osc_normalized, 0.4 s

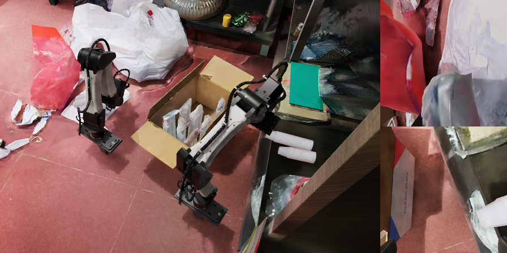R 272 -322 461, 48 0 -88, -2 -100 -1, 94. L 197 469 108, 13 85 -50, 21 -52 -83, 30. Camera -335 -450 1314, 44 30 -84, 57 -82 1

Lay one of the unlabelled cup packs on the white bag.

[0.000, 0.000, 0.000, 0.000, 0.000, 0.000, -1.00, 0.054, -0.138, -0.238, -0.157, -0.051, 0.016, -0.57]
